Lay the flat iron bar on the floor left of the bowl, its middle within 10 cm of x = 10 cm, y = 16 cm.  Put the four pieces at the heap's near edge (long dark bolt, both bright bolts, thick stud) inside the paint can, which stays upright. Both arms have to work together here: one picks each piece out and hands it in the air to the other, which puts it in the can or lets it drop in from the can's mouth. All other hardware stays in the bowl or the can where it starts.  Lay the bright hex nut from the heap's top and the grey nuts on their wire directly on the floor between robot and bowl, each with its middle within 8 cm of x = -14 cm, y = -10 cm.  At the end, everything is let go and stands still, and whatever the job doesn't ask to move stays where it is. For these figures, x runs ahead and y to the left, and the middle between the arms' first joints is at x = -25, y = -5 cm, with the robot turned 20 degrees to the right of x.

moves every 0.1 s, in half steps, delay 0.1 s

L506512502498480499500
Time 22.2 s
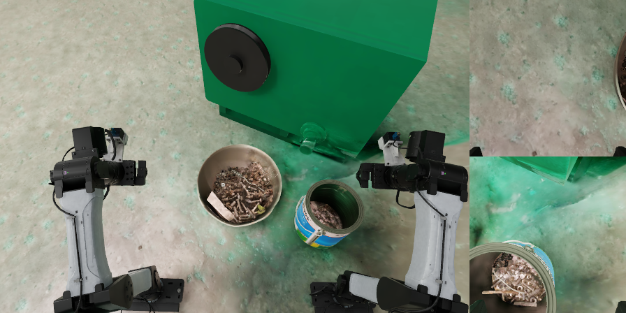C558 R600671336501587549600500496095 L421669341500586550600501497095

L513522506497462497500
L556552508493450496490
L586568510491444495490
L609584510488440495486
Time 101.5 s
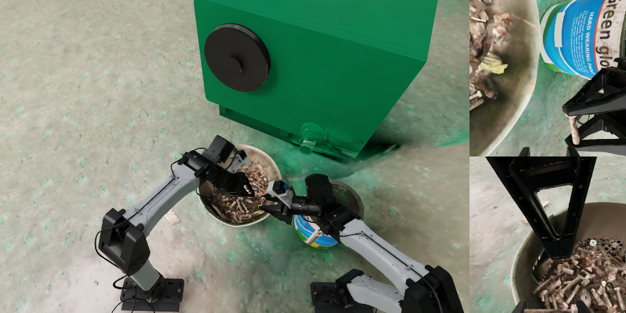C558 R522699329413541528532505595036 L510697336567573489566434464027

R643478482480528468490 L406592565537584571500
R648476486477532465490 L405586564539586572500
R652484487474534463490 L407580568542588572500
R651498491474538460490 L410574563537580568500
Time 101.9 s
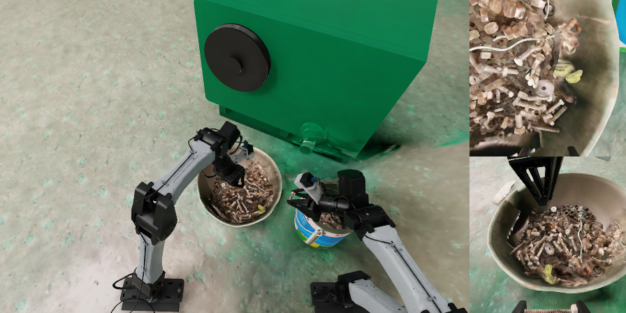C558 R545693331427553542552504586036 L502710351538592488562465429027

R647508493475540461490 L416568560533572564500
R625544488471538463490 L430552543522556552500
R606574482471536466490 L444538529515544541500
R569574477475524474490 L460518513509526526500
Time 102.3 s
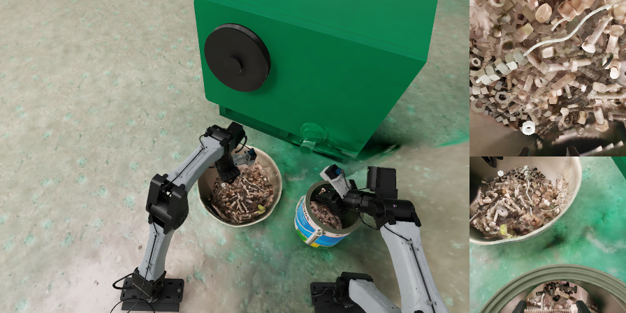C558 R568694334449569551571501570036 L493722361509599496540493409027

R548568477480518480490 L473504504504516517500
R530538483486510488490 L483500499501508511500
R517518489494506492490 L487500494499504507500
R511504493497504495490 L488500493498500506500
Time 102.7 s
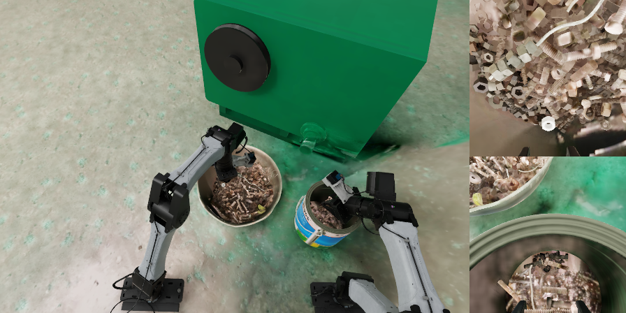C558 R574703331459578548577501564036 L490723363502600500532499405027

R508502494 L489500491498500506500
R506502492 L492500491498500506500
R505500494 L492500491
R504500493 L494500492
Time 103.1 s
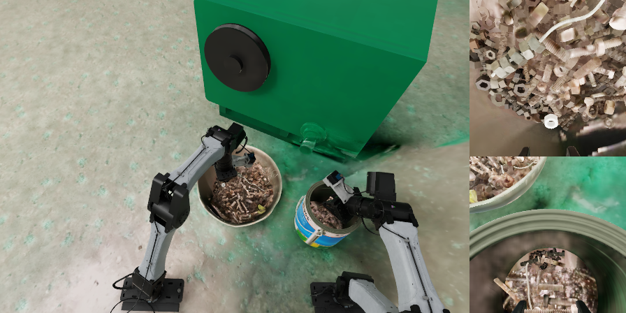C558 R575703331461579548577500563036 L489723363501600500531500405027

R502500494 L495500493
R502500494 L498500496
hold
hold
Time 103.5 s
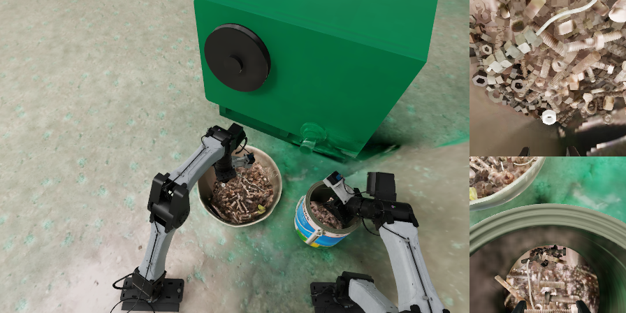C558 R575704331461579547578501563036 L488723363499600499531499405027

hold
hold
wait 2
R499498502500500500518 L503504503501492498500
R499498502500500500518 L505510507503486497500
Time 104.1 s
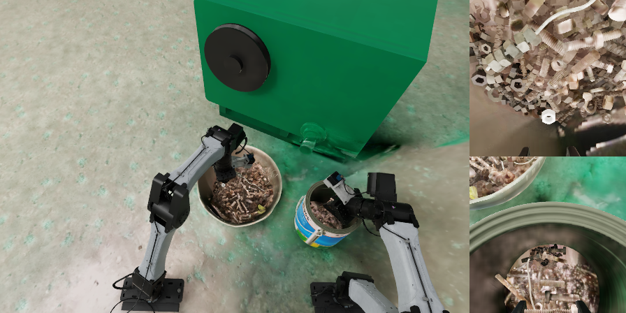C558 R575703330462579547578500563036 L488723362499600499532499405027

R499498502500500500516 L502524504503482497500
L499532504503478497500
L500530506504482495500
L504522511508486494500
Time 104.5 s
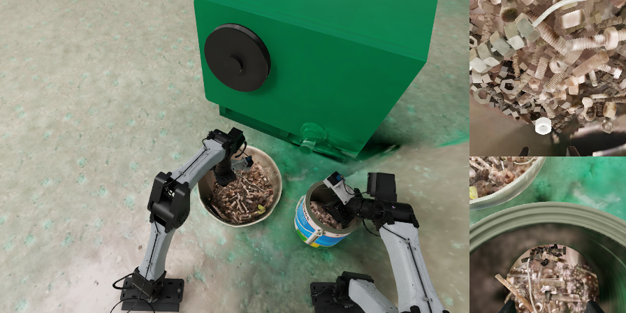C558 R575703330462579547578500563052 L487729361497600496538497408027

L510514513509492492500
L510510513508494494500
L510500513509496492500
L508498512508496494500
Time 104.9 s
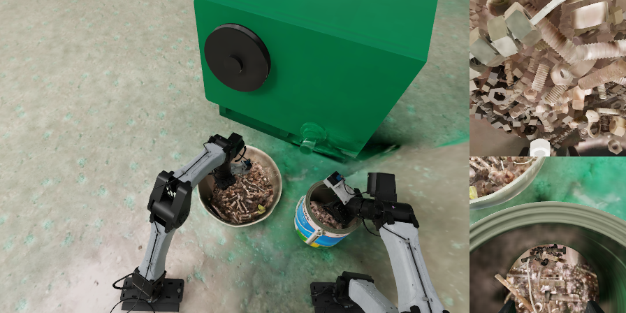C558 R575703330462579547578500563052 L487734360497600495541497409027

L506494508507498495500
L508494509507498495500
L505494509507498495500
L505494509507498495500
L505494509505498494500
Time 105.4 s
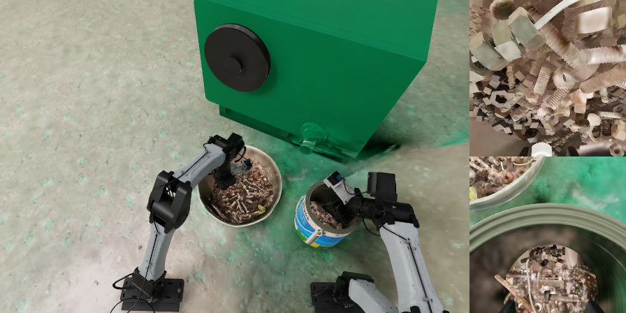C558 R575703330462579547578500563052 L487734360498600496542498409027

L505494509504498495500
L505494507504498495500
L506494505
L506494505
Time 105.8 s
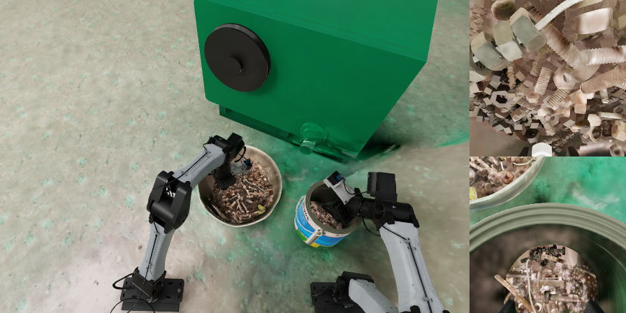C558 R575703330462579547578500563052 L487734361498600497542498409027

L505494504
L502494501
L500494497
L498494496
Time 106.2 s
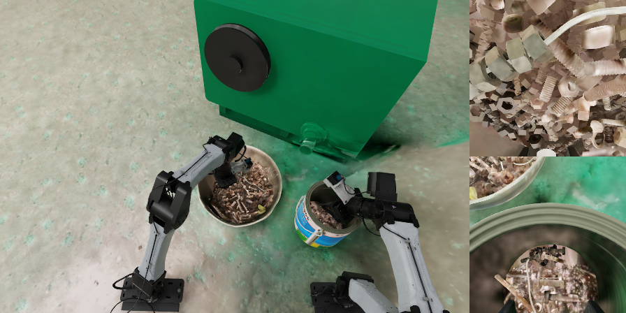C558 R575703330462579547578500563052 L488734362500600499542499409027

L497494497
L497494497
L497494497
L497494497
L498496499
hold
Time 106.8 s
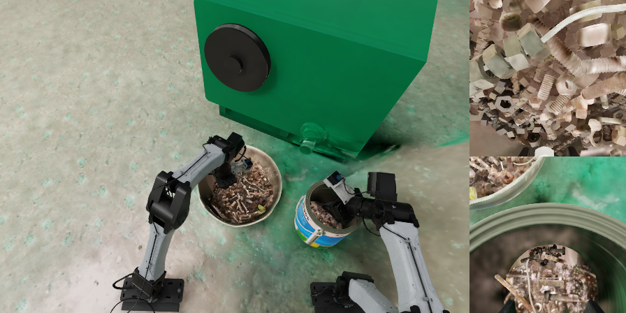C558 R575703330462579547578500563052 L488734361500600498542499409027

hold
hold
L500500503500500500473
L500500503502500501473
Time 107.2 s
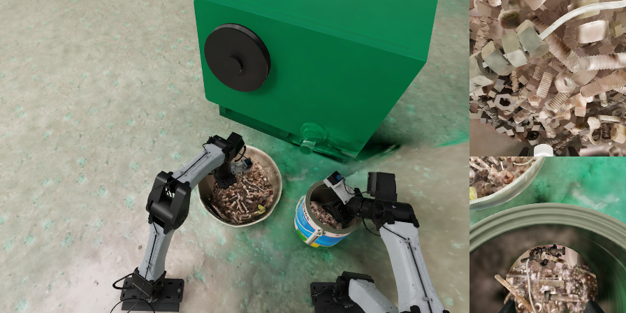C558 R575703330462579547578500563052 L488734361500600498542498409020

L500500503502500501489
L500500503502500501489
L502500501502500501489
R499490486496498502500 L500488497500498500490
R496480471489498504500 L500478494499496502490
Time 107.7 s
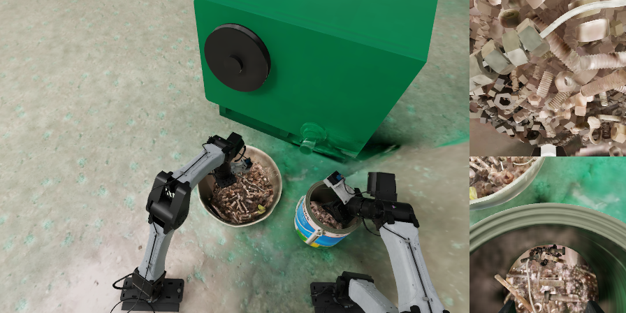C558 R575703330462580547578500563052 L488734361500600498543498410012

R497444461490496502510 L510458469
R497416453493496502510 L522442443503496500490
R500404448499496502527 L532434396502498501490
R500408440500496503522 L543438359
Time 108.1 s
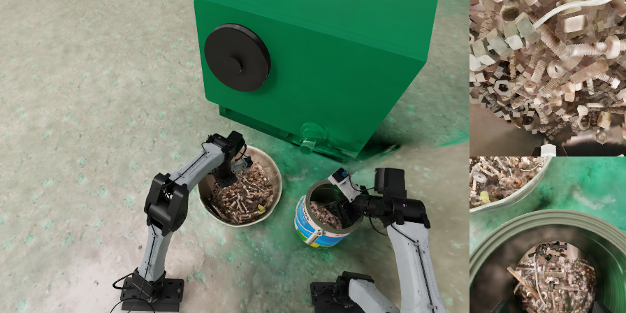C558 R576692327462580547578501562067 L489727358500600499545499411012

R498434443497496503523 L544448339496502505490
R496452452497496503512 L540460338495498506490
R493480465496494505506 L545466350497496503490
R494496476496494505500 L550468357500496500490
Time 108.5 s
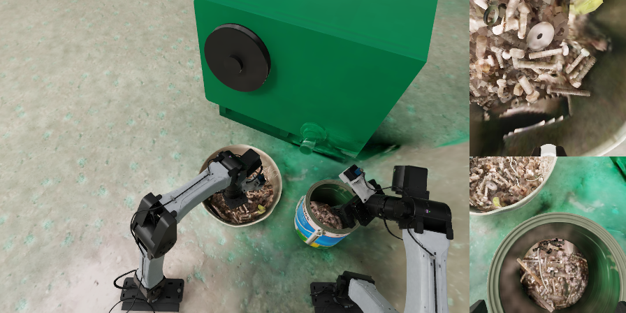C558 R577680322463579549579499561094 L498716333501600500541500409012

R492502485497494503500 L554498373501498496490
R492500491500494503500 L554530386502500494490
R492498494502496504500 L538590412
R491498495503496503500 L531632435500498500490
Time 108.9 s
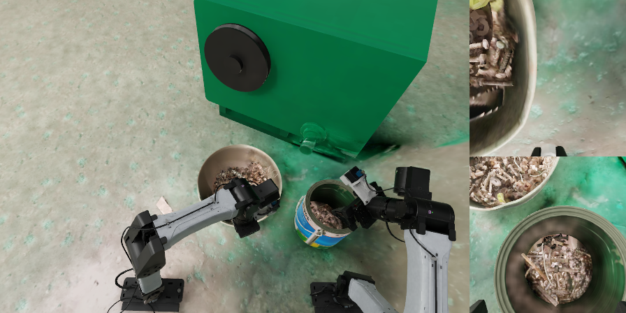C558 R577680320463580547579500562094 L506714311503600501537500407012

R493498496 L522650456500498500490
R495500496 L523648467500500500490
L521630478
R499504502 L514612486502500501490
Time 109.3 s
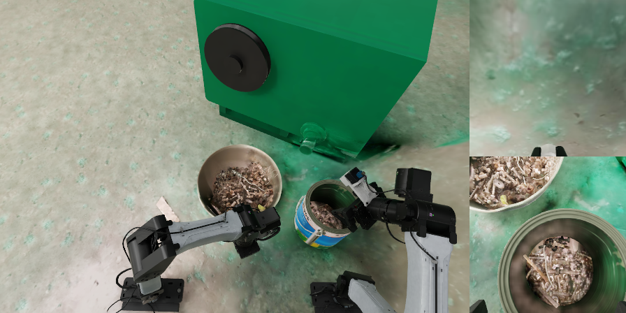C558 R577679319462579548578500563094 L506734302500600499537499407012

R499506502 L511578493
R500506500 L510556498500500500490
R500504500 L505540497
L500536494
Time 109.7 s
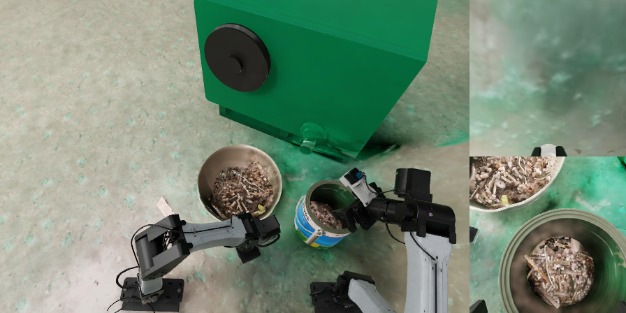C558 R577679319461579547578500563094 L508742301502600500537499407012

L494534492498502506490
L491532492498502509490
L489532491498502509490
L489532491498502509490
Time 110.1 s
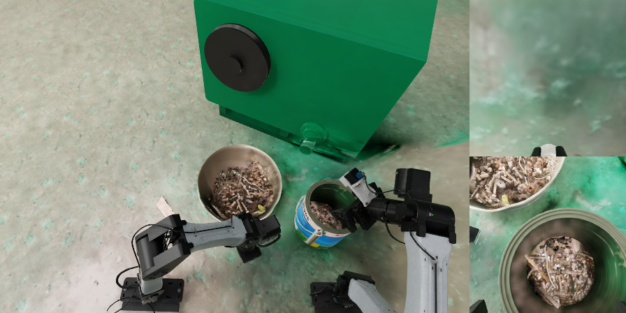C558 R577679319461579547578500563094 L508743301502600500537499407012

L491528492499502507490
L494516495
L500504500
hold
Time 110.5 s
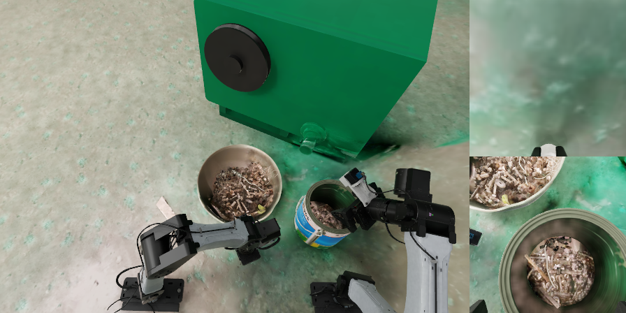C558 R577679319461579547578500563094 L507747300499600499536499407012

hold
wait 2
L499500502500500500517
L500500500500500500517
L499500502500500500514
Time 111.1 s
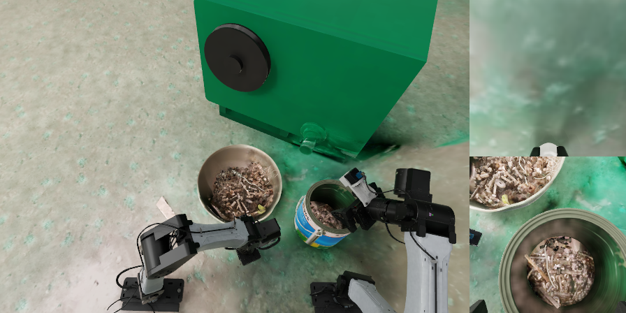C558 R577679319461579547578500563094 L507747300499600499536499407020

hold
L500500500
hold
L488486498499502504500
L478474495497506510500
L476436501497516510500
L481398513499528507500
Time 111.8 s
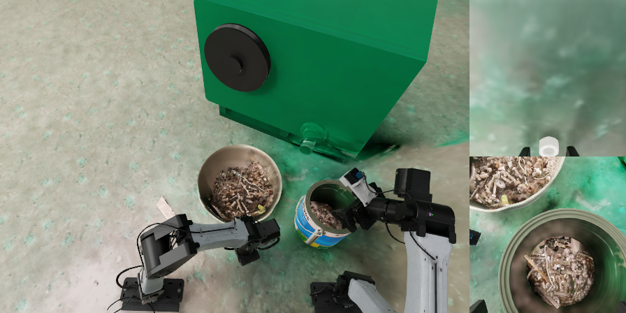C558 R577679319461579547578500563094 L505746299496600498536499407027

L493356536503542500500
L494330550505554494500
L494338573509562492500
L489360585511568493500
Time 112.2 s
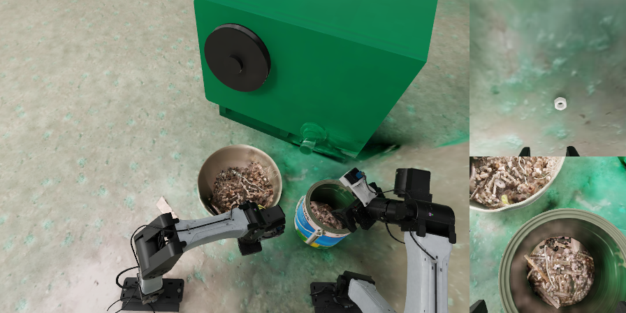C558 R577679319461579547578500563094 L509727306499600501518501402027

L475416607508570499500
L470460626507572504500
L466504644505572509500
L471528650505574509500
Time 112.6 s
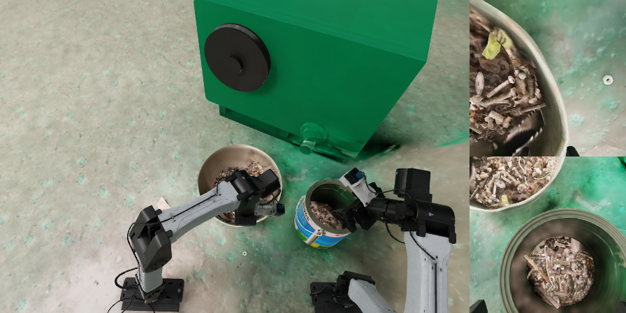C558 R577679319461579547578500563094 L507713325505600507490507401027

L476530650503576505500
L481522651504576501500
L488516652507570498500
L490516646505564497500
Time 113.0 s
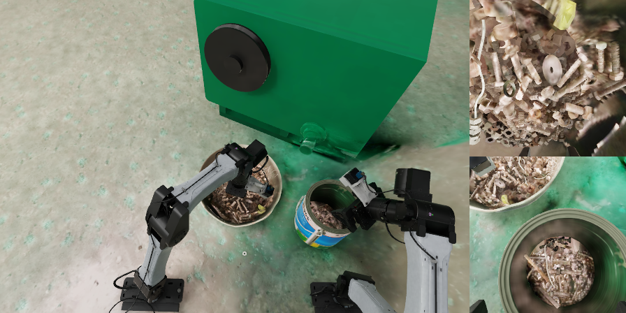C558 R577679319461579547578500563094 L503719351503600508461509408027

L494514613503550497500
L497510581501540496500
L500504531497528497500
L502498501494518498500
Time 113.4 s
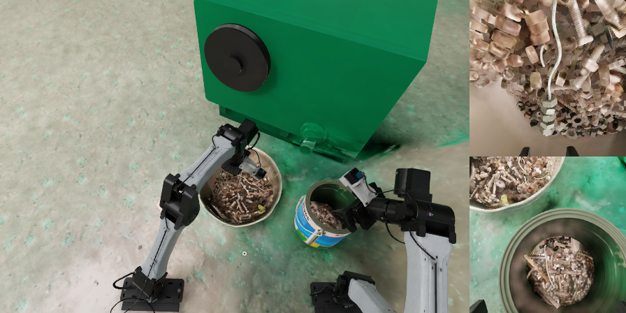C558 R577679319461579547578500563094 L501722373506599513444514418027

L505496488493512496500
L505496488493508496500
L508496491495506496500
L506498492495504496500
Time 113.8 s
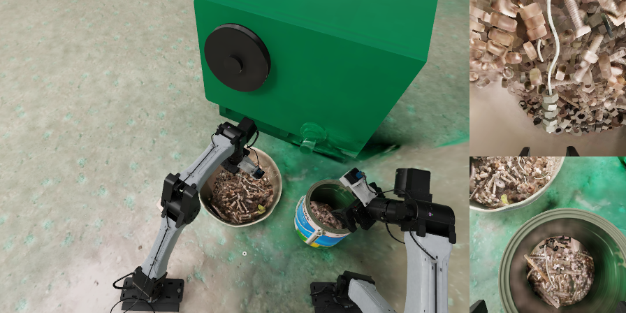C558 R577679319461579547578500563094 L501722373506599512440513421027

L505502494495504496500
L504502495
hold
hold
